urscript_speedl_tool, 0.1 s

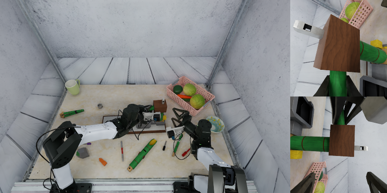R 155 686 454, -61 8 79, -4 -100 6, 83. L 27 695 505, 61 30 73, 15 86 -48, 25. Camera 881, 0 76 65, 100 0 0

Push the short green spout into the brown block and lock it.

speedl(in_tool([0.000, 0.000, 0.000, 0.00, 0.00, 0.00]), a=5) # right
rq_move(28) # right
speedl(in_tool([0.000, 0.000, 0.000, -0.09, 0.01, -0.05]), a=5) # left
rq_move(215) # left
